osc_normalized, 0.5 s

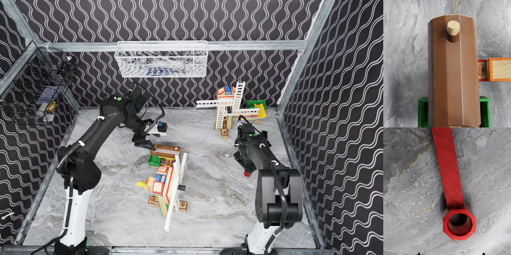R 346 -336 72, 16 -19 -97, -83 -56 -2, 46. L 408 59 166, -8 -49 -87, -98 17 -1, 66. Camera -101 -108 914, 62 1 -79, 1 -100 -1

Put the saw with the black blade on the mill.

[0.014, -0.007, -0.004, -0.011, 0.005, -0.004, 0.00, -0.001, -0.001, 0.002, 0.000, 0.000, 0.000, -0.40]
